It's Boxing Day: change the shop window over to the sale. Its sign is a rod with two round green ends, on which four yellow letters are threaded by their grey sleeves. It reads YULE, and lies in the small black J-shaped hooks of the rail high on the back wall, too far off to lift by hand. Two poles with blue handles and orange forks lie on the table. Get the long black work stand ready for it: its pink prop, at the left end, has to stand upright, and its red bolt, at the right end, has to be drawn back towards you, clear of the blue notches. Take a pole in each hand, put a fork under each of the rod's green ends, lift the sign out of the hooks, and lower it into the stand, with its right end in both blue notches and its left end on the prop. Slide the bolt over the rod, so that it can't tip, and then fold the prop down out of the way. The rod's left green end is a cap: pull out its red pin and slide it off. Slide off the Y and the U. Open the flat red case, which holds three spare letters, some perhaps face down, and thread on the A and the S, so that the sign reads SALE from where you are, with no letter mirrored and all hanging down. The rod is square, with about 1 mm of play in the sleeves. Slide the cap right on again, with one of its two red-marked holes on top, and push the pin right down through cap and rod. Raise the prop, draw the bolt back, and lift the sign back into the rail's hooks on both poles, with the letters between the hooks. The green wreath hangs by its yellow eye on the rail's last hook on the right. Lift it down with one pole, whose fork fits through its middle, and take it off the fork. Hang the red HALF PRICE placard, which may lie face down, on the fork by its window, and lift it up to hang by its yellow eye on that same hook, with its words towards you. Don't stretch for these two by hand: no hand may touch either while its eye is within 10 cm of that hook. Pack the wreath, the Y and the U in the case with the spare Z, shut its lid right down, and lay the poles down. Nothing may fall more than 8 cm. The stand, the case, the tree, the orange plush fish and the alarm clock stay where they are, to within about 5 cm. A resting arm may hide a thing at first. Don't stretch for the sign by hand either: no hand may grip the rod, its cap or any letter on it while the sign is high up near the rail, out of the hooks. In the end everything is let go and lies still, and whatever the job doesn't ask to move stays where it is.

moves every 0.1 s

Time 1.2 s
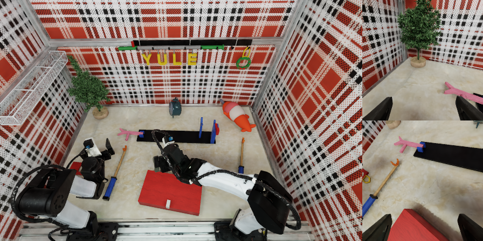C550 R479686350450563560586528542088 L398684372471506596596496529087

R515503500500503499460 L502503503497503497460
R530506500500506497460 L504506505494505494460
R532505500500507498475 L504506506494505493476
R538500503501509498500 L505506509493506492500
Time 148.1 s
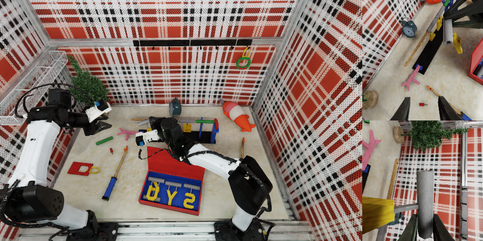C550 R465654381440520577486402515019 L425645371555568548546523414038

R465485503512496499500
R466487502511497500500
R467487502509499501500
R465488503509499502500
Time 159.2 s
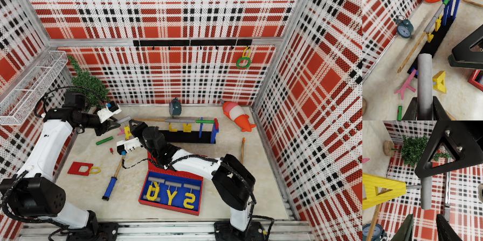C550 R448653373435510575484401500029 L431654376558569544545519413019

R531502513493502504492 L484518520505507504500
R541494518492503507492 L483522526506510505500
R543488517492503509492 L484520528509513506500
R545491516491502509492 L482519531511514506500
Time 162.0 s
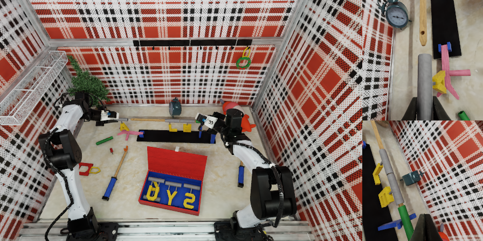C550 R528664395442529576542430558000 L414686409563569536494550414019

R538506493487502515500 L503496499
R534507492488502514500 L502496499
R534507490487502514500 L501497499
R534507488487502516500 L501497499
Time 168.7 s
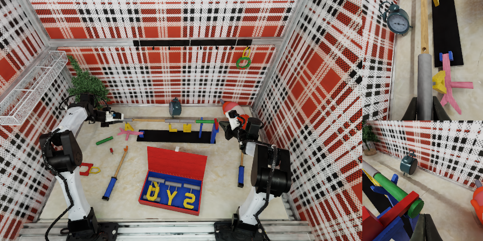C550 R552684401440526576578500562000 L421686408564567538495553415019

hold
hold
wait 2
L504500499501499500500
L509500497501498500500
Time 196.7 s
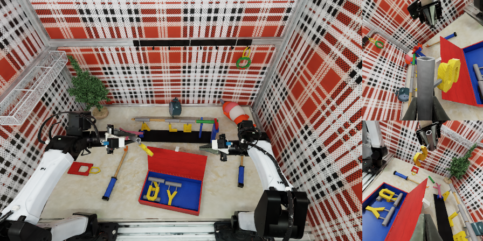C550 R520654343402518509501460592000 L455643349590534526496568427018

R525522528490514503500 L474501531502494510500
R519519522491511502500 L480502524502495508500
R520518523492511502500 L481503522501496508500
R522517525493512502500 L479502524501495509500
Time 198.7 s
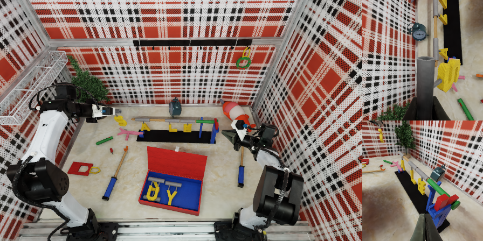C550 R550671376420519557556490582000 L420650391553562557496569428018

R534524532493519500500 L482529530504491511500
R536525536493521500500 L483541529502491510500
R535522538494521499500 L485545528501490510500
R535519539495521498500 L487544526502490510500
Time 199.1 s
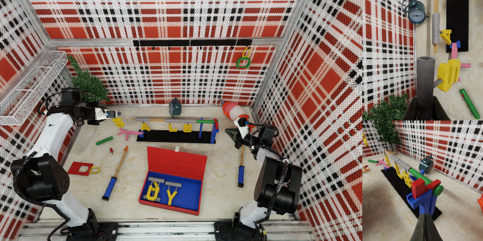C550 R557678384429523566568499574000 L414663397541567562496569428018

R524514539497517498500 L487542526503490510500
R512512539499514497500 L489541526504491510500
R502512536500511497500 L490539526504491509500
R499509528501508497500 L494528522504493507500
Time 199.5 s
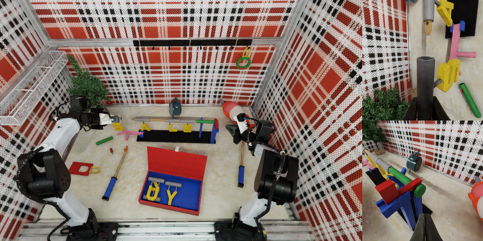C550 R559682392435526571574502567000 L411675401530570565496569428018

R497507524502507497500 L500523520504494506500
R498505521503506497500 L506519518504495505500
R496505521503505497500 L509520516503496504500
R496506519503505497500 L509521514502496504500
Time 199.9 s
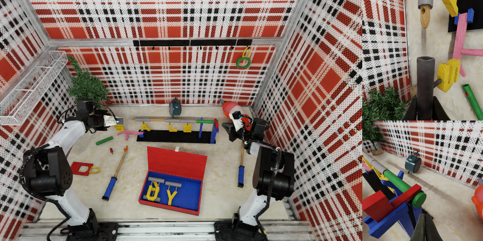C550 R554683397436527572575502566000 L411682405521570568496570429018

R499505515503505498500 L510515512502497503500
R501504512503505498500 L511509509
R502503510503505498500 L513505507
R501504509502505497500 L514505506
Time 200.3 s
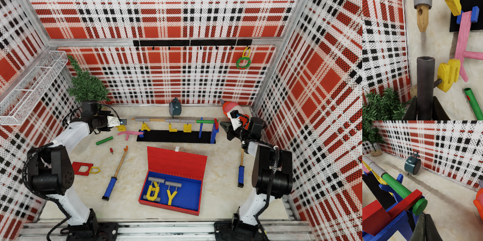C550 R552683399436526573575502566000 L413684406518570569496571430018

R500506508502505497500 L514505505
R500506507502505497500 L515504504
R503506507502505497500 L513505504
R504506506502504498500 L510505503
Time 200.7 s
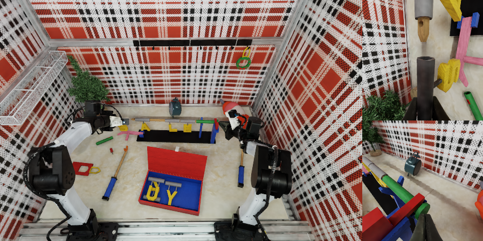C550 R551683399437526573576501565000 L415684407518570570495571430018

R506506505501504498500 L507505503
R505507505501504498500 L506504503
R505507505501504498500 L506504503
R505507505501504498500 L506504504
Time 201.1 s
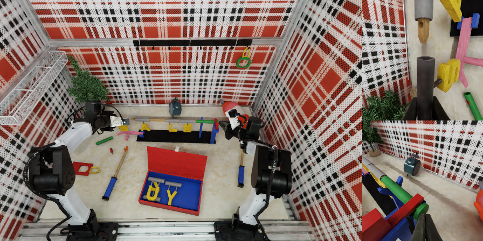C550 R551682400438526574576501564000 L416684407518569570496571430018

R505507504501503498500 L506504503
R503507502 L504504502
R502505500 L502504501
R500503499
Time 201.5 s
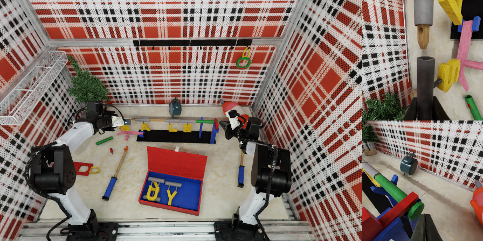C550 R552684401440526575578499563000 L417685407518569570496572430018

hold
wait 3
L501501502501501499500
L502502505502501498500
L502502505502501498500
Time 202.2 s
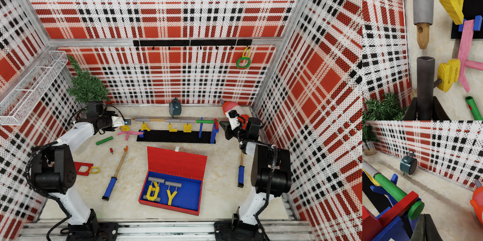C550 R552684401440526576578499562000 L417685408518569570496572431018

L502501503501501498500
L502498502
L502497501
L502497501
L502497501
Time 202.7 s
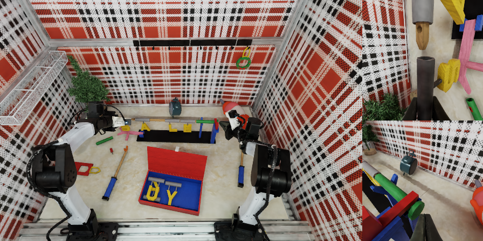C550 R552684401440526576578499562000 L417686409518569570496572431018

L502497501
L501497501
L501498501
L500498501
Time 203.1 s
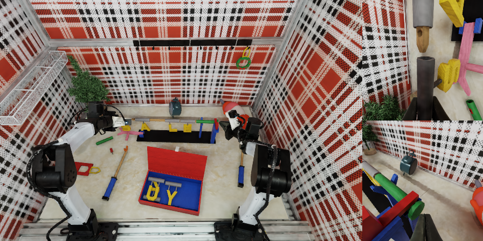C550 R552684401440526576578499562000 L418686408520568570496572431018

L500498501
L500498501
L500498501
L500498501
L500498501
L499498501
hold
L501498502501501500500
L503499502
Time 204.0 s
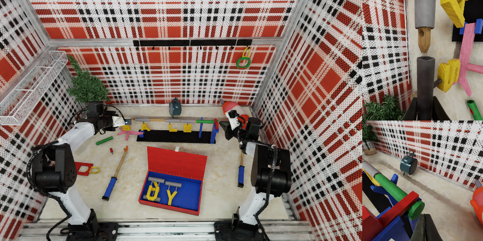C550 R552684401440526575578499563000 L418686409520568571496572431018

L503500502
L502500501
hold
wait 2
L504499500502501500500
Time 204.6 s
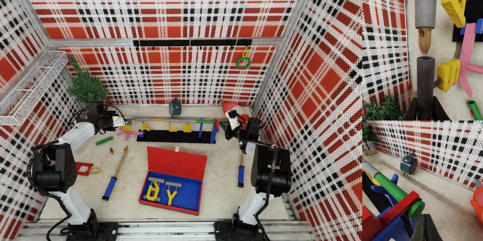C550 R552684401440526575578499563000 L418686409520568571496573431018

L507499500
L507500500
L509502498
L508503497
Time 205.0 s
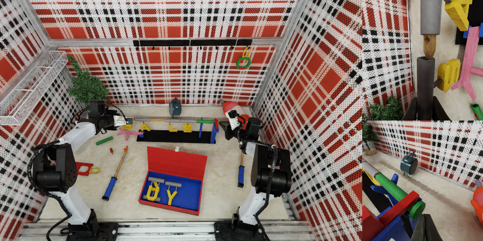C550 R552684401440526575578499563000 L420685410521566572495574433018

L507503497
L505504497
L502503497
L500503497
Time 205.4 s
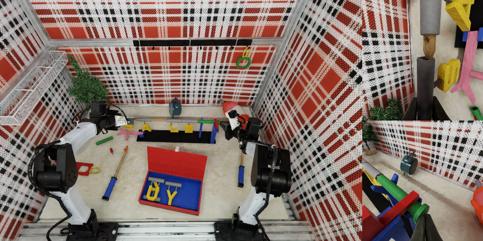C550 R552684401440526575578499563000 L421685410522566572495574433018

L500503497
L500504497
L500504497
L500502498
L498501498
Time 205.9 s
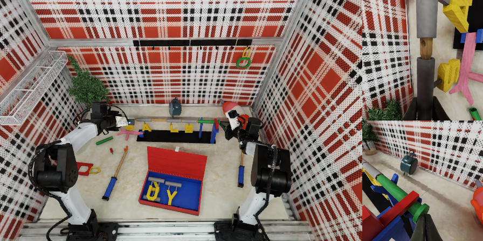C550 R552684401440526575578499563000 L422686409522567571496574433018

L497499499
L498499499
L498499499
L498499499
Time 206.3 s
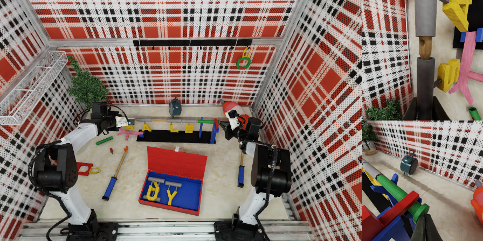C550 R552684401440526575578499563000 L422686409521567571496574432018

L499498499
L499498499
L500498499
L500498500
L500498500
L494498500
L489498500
L490498500500500500500
L488498500
L489498500
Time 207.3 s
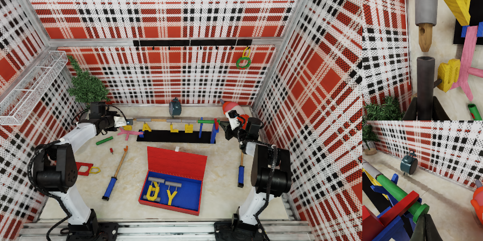C550 R552684401440526575578499563000 L419687409520567572497573432018

L491498500
L491498500
L492497501
L492497501
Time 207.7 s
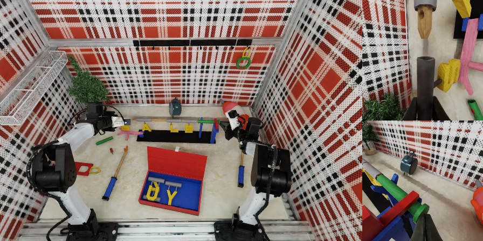C550 R552684401440526575578499563000 L416687409519567571497573432018

L495497501
L498497501
L500497501
L500497501
L500497502
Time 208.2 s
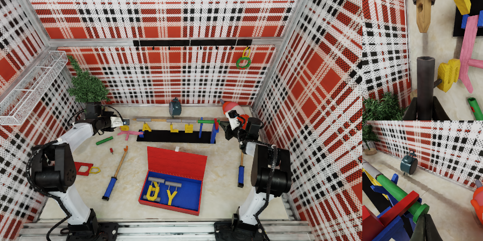C550 R552684401440526575578499563000 L415687409519567571497573432018

L500497502
L500497502
L500497502
L500497502
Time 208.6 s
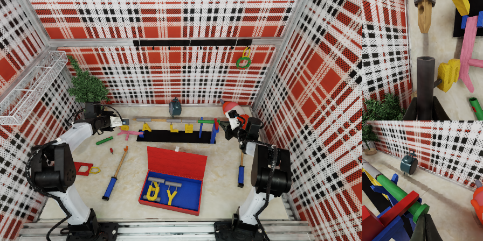C550 R552684401440526575578499563000 L415686409521567571496573432018

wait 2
L499502500
L499502500
L500502500
L500502500
L500502500
L500502500
L500502500
L500502500
L505502500
L509502500
L511502500
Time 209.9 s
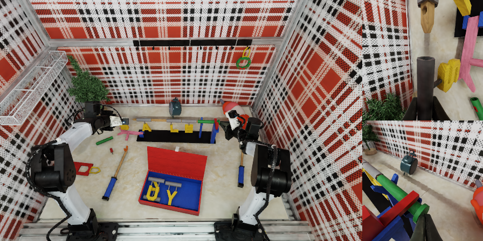C550 R552684401440526575578499563000 L415685409521567571496574433018

L510502500
L512503500
L512502500
L512503500499498500500
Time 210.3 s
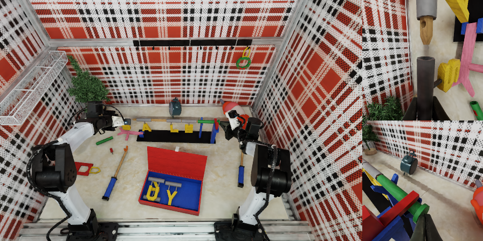C550 R552684401440526575578499563000 L418686409522567571495574432018

L510503500
L506502500
L503502500
L502502500
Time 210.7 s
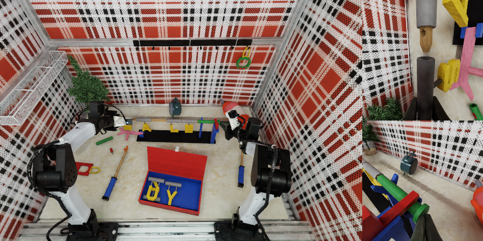C550 R552684401440526575578499563000 L420686409522567571495573432018

L502502500
L502502500
L502502500
L502502500
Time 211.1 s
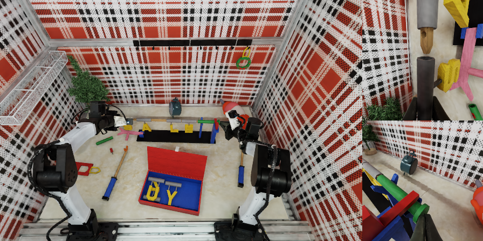C550 R552684401440526575578499563000 L420686409521567571496573432018

hold
hold
hold
hold
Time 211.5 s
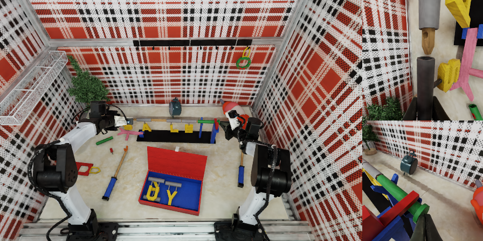C550 R552684401440526575578499563000 L420686409520567571496573432018

L500502499
L500502499
L500502499
hold
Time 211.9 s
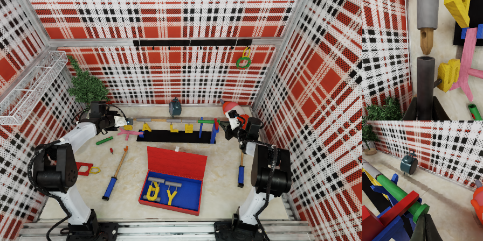C550 R552684401440526575578499563000 L420686409520567571496573432018

hold
hold
hold
L501500499
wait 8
L504499500
L507499500
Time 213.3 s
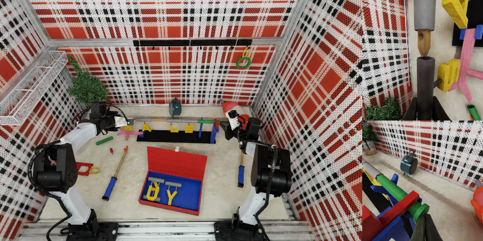C550 R552684401440526575578499563000 L421686409521567571496573432018

L509498500501501499500
L508499500
L503499500
hold
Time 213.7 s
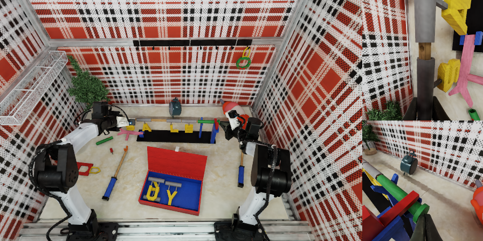C550 R552684401440526575578499563000 L423686409522567571495574433018

hold
hold
hold
hold
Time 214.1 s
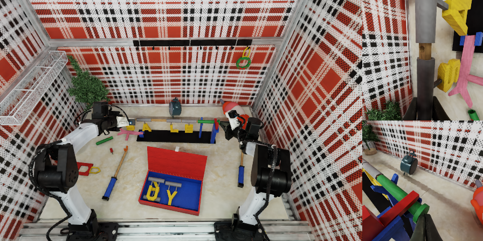C550 R552684401440526575578499563000 L423686409522567571496574432018

hold
hold
L506499498
L511498498
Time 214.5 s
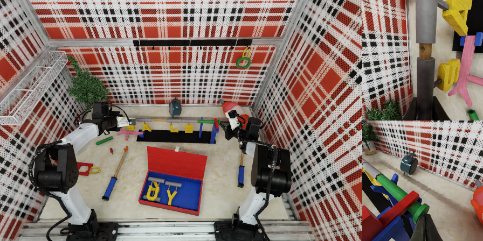C550 R552684401440526575578499563000 L424686409522567571496574432018

L521498497
L527498497
L529498498
L528498498
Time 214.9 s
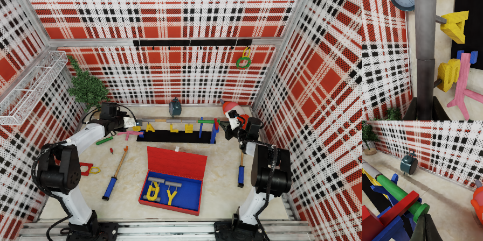C550 R552684401440526575578499563000 L433686408523567571495574432018

L527498499
L526498500
L521498500
L518498502
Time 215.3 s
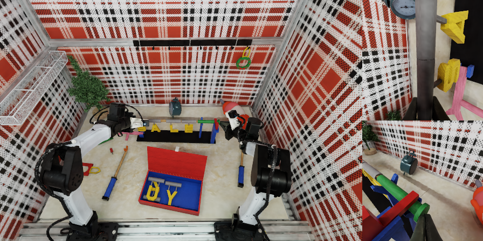C550 R552684401440526575578499563000 L441686407521567571496574432018

L516498503
L516498503
L515499504
L514499504
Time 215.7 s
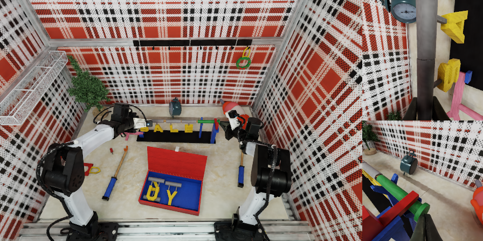C550 R552684401440526575578499563000 L444686406520567572496574433018

L514500505
L514500505
L514500506
L512499506
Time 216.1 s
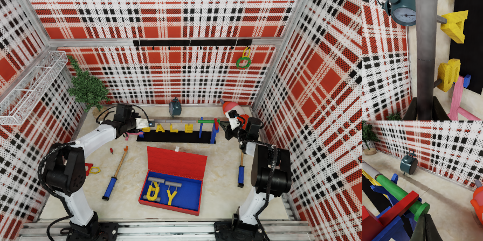C550 R552684401440526575578499563000 L447686406520567572496574432018

L509499506
L507500506
L506500506
L506500506
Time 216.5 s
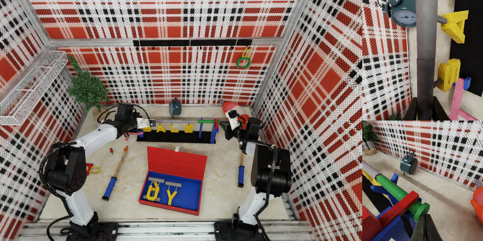C550 R552684401440526575578499563000 L448686406520567572496574432018

L504500505
L501500503
hold
hold
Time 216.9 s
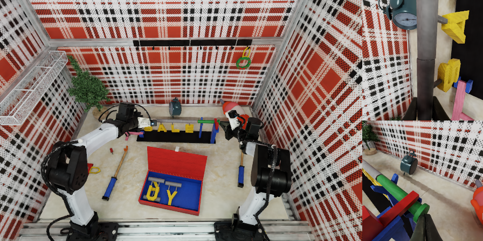C550 R552684401440526575578499563000 L450686407521567571496574432018

hold
hold
hold
hold
L500500500501499500515
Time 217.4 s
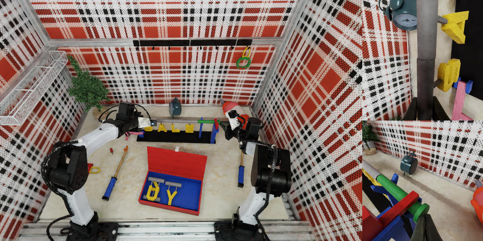C550 R552684401440526575578499563000 L450686407522567571496574432020

L500500500501499500515
L500500500500499500510
hold
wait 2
L495492491
